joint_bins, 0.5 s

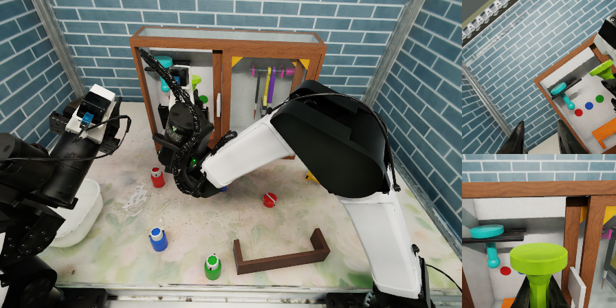R joints 61 126 75 72 62 -19, 378 75 251, 98 -5 17, -5 -100 -1, 18. L joints -29 45 6 61 -16 44, 267 211 298, 92 -19 35, 5 -82 -57, 37. Camera -118 -12 522, 74 -2 -68, 1 -100 3

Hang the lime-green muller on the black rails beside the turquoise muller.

125 141 144 136 132 116 0 128 128 128 128 128 128 100
